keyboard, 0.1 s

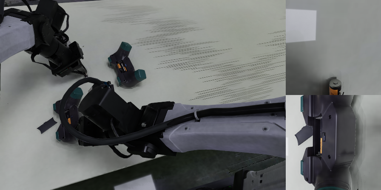R -79 502 176, -59 77 23, 80 54 27, 37. L -121 544 395, 45 87 19, 79 -49 36, 8. Camera 562, 12 86 50, 99 -14 0

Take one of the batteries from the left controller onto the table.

R> x7 L> x8
